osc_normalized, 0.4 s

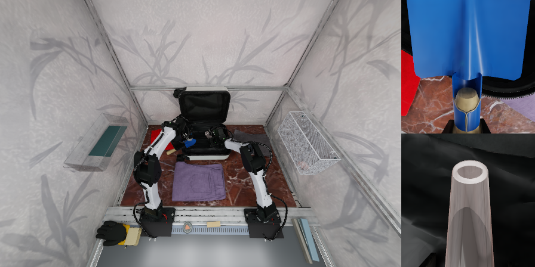R 539 -37 29, 61 34 -72, 46 -89 -4, 56. L 377 206 157, 13 4 -99, -82 -56 -14, 18. Camera -113 46 892, 64 1 -77, 1 -100 -1

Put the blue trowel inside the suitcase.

[-0.132, -0.087, 0.235, 0.006, 0.007, -0.019, -0.24, 0.099, -0.180, -0.043, 0.005, -0.016, -0.201, 1.00]
